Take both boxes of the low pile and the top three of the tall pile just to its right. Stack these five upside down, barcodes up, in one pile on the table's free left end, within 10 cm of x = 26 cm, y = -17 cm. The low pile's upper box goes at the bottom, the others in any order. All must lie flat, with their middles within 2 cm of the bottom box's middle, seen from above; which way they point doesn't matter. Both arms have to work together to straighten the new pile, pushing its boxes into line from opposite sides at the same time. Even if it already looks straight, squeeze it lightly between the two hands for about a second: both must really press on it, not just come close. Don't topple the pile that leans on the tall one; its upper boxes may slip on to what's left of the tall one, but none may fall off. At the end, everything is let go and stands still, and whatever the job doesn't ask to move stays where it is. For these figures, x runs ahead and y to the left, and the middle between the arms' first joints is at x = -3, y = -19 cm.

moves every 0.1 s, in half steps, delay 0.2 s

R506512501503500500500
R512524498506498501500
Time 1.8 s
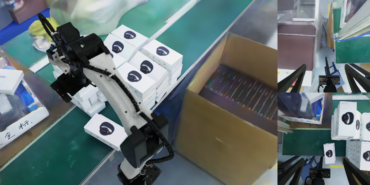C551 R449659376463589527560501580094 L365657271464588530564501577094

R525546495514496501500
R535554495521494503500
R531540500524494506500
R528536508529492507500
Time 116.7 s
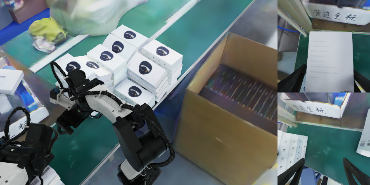C551 R436702370444583500539526588093 L412698326453585525554505584094

L498484517511502501500
L498484517511502501500
L497484515510502502500
L499478514511500501500
L499470514514500501500
R500502497 L497450513521500501500
R498504494 L497428513527500498500
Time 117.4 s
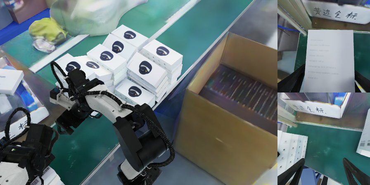C551 R436702370444583500539526588093 L412699326454585525554504584094

R493508488 L491406502534502498500
R490512485 L484394493537504495500
R486516480 L468408474534510490500
R482518478 L457434455525514487500
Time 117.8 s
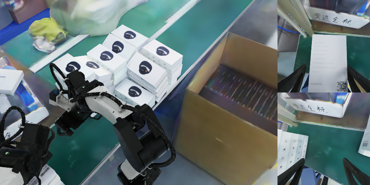C551 R435703368444583500538526588093 L412692326454583533554496584094

R484512487 L471466465514516489500
R484510490 L476486468508520488500
R483510488 L476500465507526486500
R482514484 L470506455506526485500
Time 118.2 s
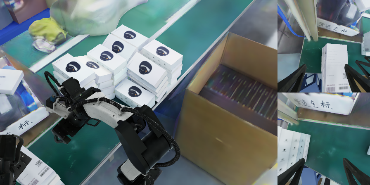C551 R433706363444583498538527589093 L404682318459581542553484583094

R479516478 L469510456508526485500
R475518476 L476518465511530488500
R478512482 L487522482511528491500
R479510487501506502500 L496536495511526494500
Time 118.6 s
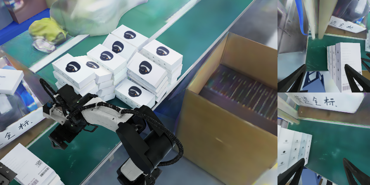C551 R430709359445583498537527589093 L396686307468585542555481581094

R478508492503508503500 L500542510514522498500
R481508490503506503500 L500544513516518500500
R484510490 L499542521517514502500
R486506496503506500500 L501530533519512505500
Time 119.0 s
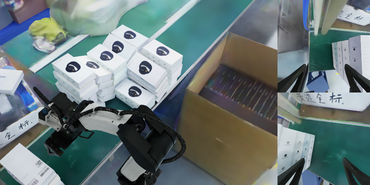C551 R427711354445583498537527589093 L394697301475588541559480578094

R486502499504506502500 L502526537519510505500
R487502500 L501516536519508505500
R490504500 L499512537519506505500
R491502502 L502510537517506504500
